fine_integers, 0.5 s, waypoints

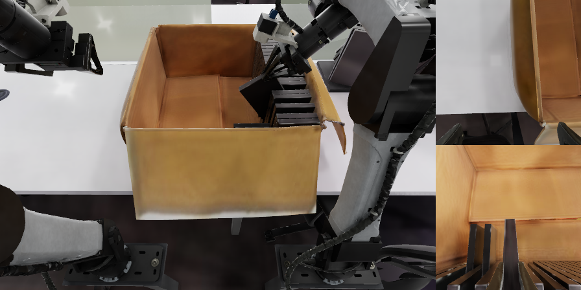R 381 -111 230, -2 68 -73, 100 3 -1, 15. L 275 274 318, 47 -2 -88, 0 -100 2, 93. Camera -80 -2 565, 59 2 -80, 1 -100 -1
38052,-11142,22958,-17595,-17976,-6804,1523,27455,27425,31846,30278,12,7499,9320

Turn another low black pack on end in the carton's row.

38267,-19020,21475,-19318,-19769,-5046,1112,27454,27426,31850,30279,11,7502,9320
